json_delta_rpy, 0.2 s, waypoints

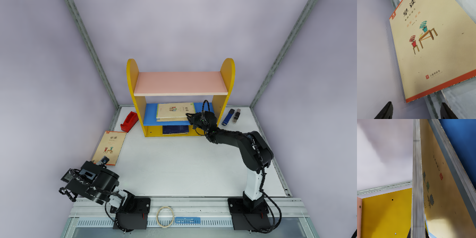R 483 0 198, 73 66 -17, -20 -3 -98, 7. L 207 546 63, 80 21 -57, -33 -64 -70, 50. Camera -126 65 894, 64 -1 -77, 0 -100 1

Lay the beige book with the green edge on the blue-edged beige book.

{"right": {"position": {"x": -5.0, "y": 0.5, "z": 0.5}, "rotation": {"roll": -8.3, "pitch": 4.7, "yaw": 1.2}, "grip": 0.33}, "left": {"position": {"x": 1.7, "y": 22.9, "z": 0.4}, "rotation": {"roll": 6.7, "pitch": -1.3, "yaw": -2.5}, "grip": 0.55}}
